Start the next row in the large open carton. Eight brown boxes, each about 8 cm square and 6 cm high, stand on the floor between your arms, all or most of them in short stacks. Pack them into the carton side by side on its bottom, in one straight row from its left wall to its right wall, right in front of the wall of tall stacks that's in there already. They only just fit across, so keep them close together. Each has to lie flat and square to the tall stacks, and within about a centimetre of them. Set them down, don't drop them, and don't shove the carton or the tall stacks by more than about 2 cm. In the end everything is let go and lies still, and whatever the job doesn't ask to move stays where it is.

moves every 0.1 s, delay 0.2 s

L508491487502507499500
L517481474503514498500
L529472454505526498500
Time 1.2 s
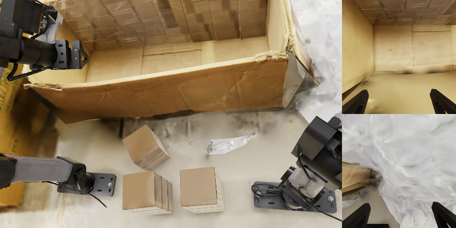C562 R577643344505587549600499491092 L397642361498589546600505494092

L535466438505535497500
L537470430504541498500
L535479430502543499500
L534493432500543500500
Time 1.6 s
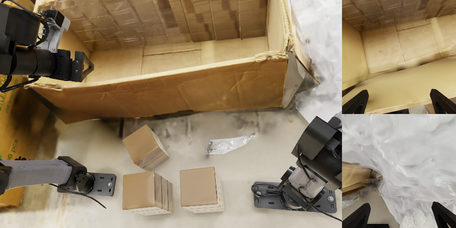C562 R577643344505587549600499491092 L407635349513586550595503469092

L533500435500543501500
L531507434498543503500
L529513433496542506500
L526518434496540508500
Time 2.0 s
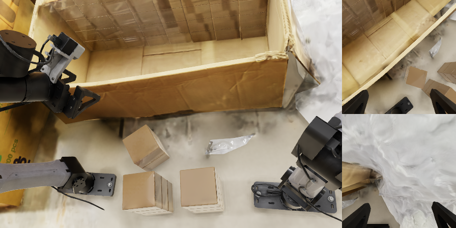C562 R577643344505587549600499491092 L420631327537583540570503429092

L523522436496538509500
L517523445497533508500
L514521453497528507500
L511515466498520505500
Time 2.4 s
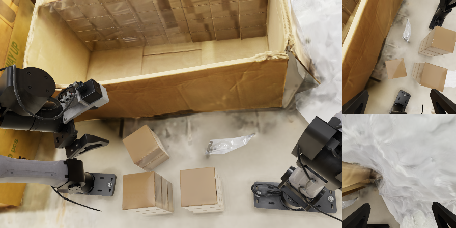C562 R577643344505587549600499491092 L430636305546587519531504405092

L511509474499516502500
L509504486499509500500
L506501492499505499500
L504499496500503499500
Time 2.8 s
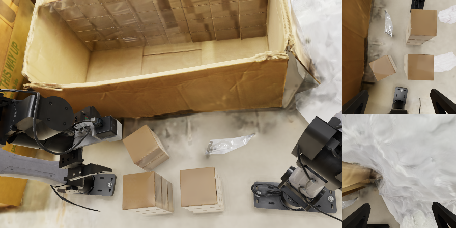C562 R577643344505587549600499491092 L432641294543590507509504400092

L503499497
L503499497
L503499498
L502499498
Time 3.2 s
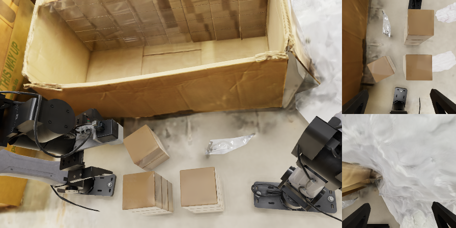C562 R577643344505587549600499491092 L433641293543590506507503400092

L501499498
hold
hold
hold
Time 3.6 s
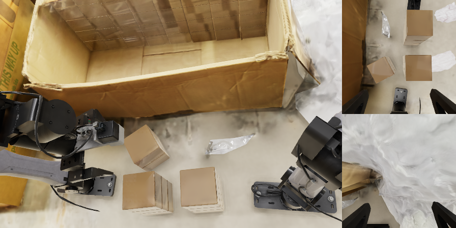C562 R577643344505587549600499491092 L433641293543590506506504400092

hold
L500514491499500502500
L500529483499499503500
L499546474499498506500
L500551473500495505500
L503544478501492503500
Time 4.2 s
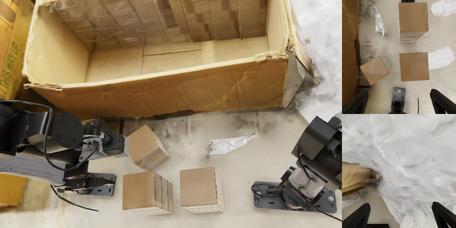C562 R577643344505587549600499491092 L433648288539592502500502400092

L505537484501490501500
L507524491501489499500
L506518496501490498500
L505509501502492498500
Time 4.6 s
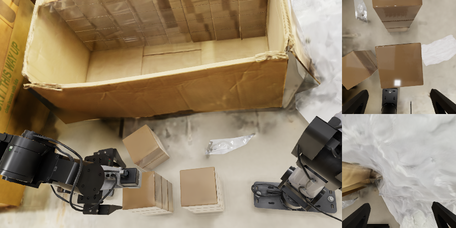C562 R577643344505587549600499491092 L431664278531595501498502400092

L503505505503493498500
L502501507503494499500
L501501507503495499500
L500502507503496500500
